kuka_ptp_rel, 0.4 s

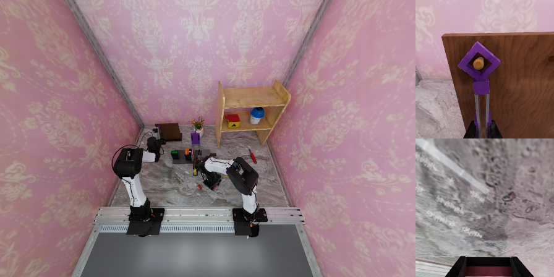R joints 51 110 69 -68 -1 8, 158 -107 31, -24 -26 -94, 68 -73 3, 43. L joints 1 117 53 55 -4 0, 540 321 123, 98 8 -17, 8 -100 0, 13. Camera -111 -54 898, 62 0 -79, 0 -100 0

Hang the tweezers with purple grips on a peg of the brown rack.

R: PTP_REL {A1 0.02, A2 0.94, A3 -1.55, A4 2.96, A5 0.07, A6 0.05}
R: GRIP(37.7)
L: GRIP(0.0)
